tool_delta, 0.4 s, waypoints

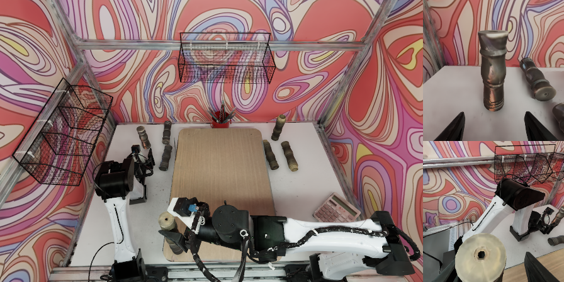R -102 558 197, -93 23 29, 30 2 95, 67. L -319 841 622, -9 8 99, 100 0 9, 65. Camera 894, 0 78 63, 100 -1 0

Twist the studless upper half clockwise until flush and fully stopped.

R513486495546506487501 L501500500500500500501
